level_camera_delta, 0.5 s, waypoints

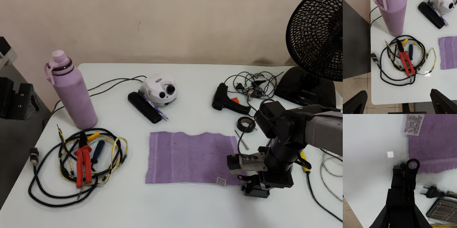R 255 561 268, 0 100 -2, 13 2 99, 31. L -319 319 308, 4 87 48, 100 -1 -5, 92. Camera 637, 0 74 68, 100 0 0

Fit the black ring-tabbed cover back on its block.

R500508498497500499469 L500500500
